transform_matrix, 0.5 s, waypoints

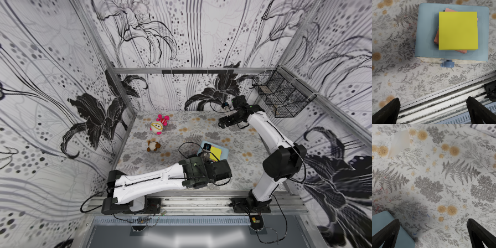R 439 -207 216, 44 19 -88, 39 -92 0, 91. L 131 -15 245, 46 -16 -87, -34 -94 -1, 91. Camera -55 59 799, 64 0 -77, -1 -100 0
right matrix: 0.809 0.390 0.439 0.439 0.341 -0.921 0.190 -0.207 0.478 -0.004 -0.878 0.216; gripper: 0.091
left matrix: 0.819 -0.339 0.463 0.131 -0.300 -0.941 -0.158 -0.015 0.489 -0.009 -0.872 0.245; gripper: 0.091

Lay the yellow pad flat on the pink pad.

right matrix: 0.809 0.390 0.440 0.439 0.341 -0.921 0.190 -0.207 0.479 -0.004 -0.878 0.216
left matrix: 0.819 -0.338 0.464 0.120 -0.298 -0.941 -0.160 -0.001 0.491 -0.007 -0.871 0.252; gripper: 0.092
